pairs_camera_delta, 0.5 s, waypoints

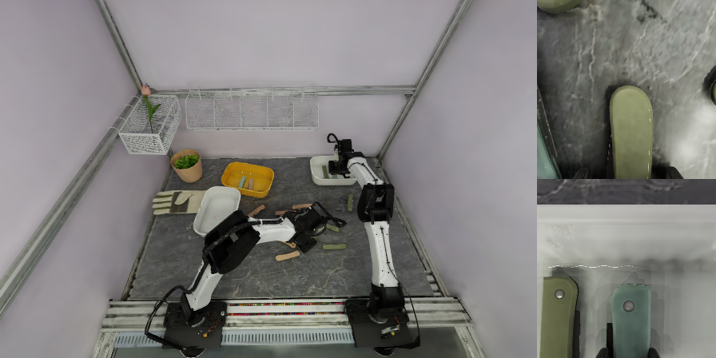R 343 -43 1138, 1 17 99, 100 1 -1, 23. L 155 259 905, 33 42 84, 53 65 -54, 45. Camera 875, 1 -64 -77

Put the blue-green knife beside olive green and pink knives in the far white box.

R: position x=-5 y=+2 z=+3 rotation rx=+0.5 ry=-0.5 rz=-0.2 grip=-23 | L: position x=+4 y=-2 z=+3 rotation rx=+0.5 ry=+0.5 rz=-0.3 grip=+1
